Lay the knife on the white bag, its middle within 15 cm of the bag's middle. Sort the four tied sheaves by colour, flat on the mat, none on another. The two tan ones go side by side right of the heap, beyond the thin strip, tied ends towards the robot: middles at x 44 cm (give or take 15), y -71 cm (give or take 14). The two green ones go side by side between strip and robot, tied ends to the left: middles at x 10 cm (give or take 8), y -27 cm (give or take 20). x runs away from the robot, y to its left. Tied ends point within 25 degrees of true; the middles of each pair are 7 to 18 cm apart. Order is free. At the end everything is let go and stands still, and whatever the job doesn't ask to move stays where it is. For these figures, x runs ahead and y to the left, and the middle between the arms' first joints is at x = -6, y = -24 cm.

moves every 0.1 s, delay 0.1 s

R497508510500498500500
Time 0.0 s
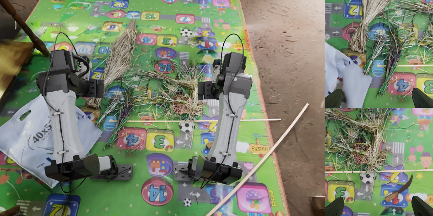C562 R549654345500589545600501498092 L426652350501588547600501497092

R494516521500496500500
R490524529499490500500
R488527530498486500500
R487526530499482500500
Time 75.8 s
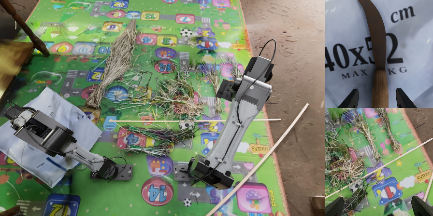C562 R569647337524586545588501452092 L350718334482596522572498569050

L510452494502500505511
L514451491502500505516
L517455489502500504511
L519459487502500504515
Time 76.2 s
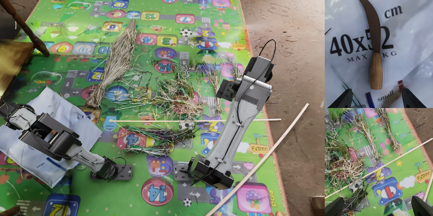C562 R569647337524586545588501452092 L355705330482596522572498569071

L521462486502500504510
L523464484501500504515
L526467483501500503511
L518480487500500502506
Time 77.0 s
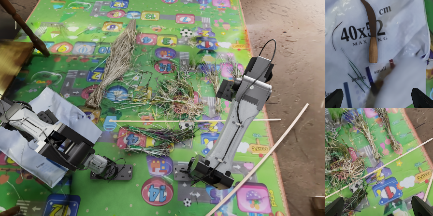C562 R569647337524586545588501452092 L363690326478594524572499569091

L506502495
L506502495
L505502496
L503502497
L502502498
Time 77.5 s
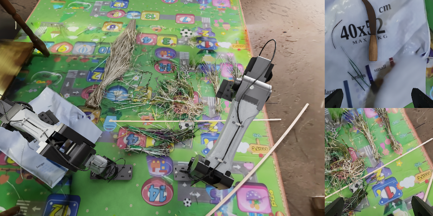C562 R569647337524586545588501452092 L364690325478594524573500569091

L501501499
hold
hold
hold
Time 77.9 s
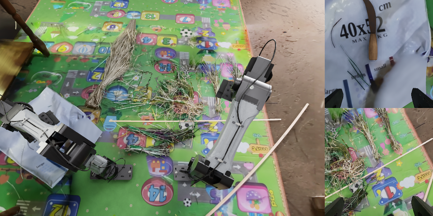C562 R569647337524586545588501452092 L364690324478595524573499569091

hold
hold
hold
hold
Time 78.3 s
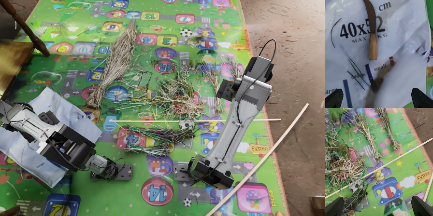C562 R569647337524586545588501452092 L364690324478595524573499569091

hold
hold
hold
hold
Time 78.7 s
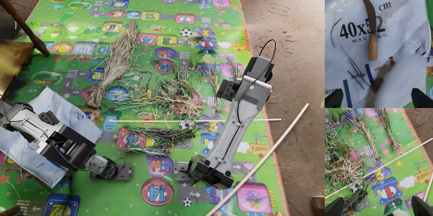C562 R569647337524586545588501452092 L364690324478595524573499569091

hold
hold
hold
hold
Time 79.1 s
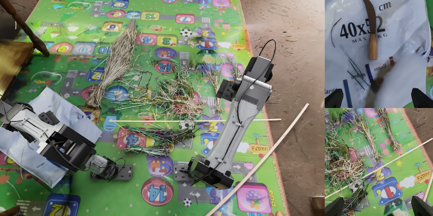C562 R569647337524586545588501452092 L364690324478595524573499569091

done
